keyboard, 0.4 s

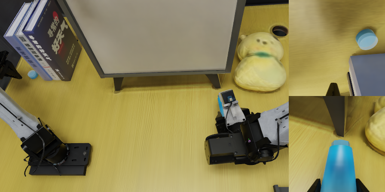R 134 683 334, -8 54 84, 97 -14 19, 46. L -576 641 522, 33 94 4, 19 -10 98, 0. Camera 728, -15 84 52, 99 17 0

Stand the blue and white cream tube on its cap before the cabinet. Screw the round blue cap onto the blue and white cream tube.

R> x10 L> a4 f6 w14 k1 q1 j1 z20
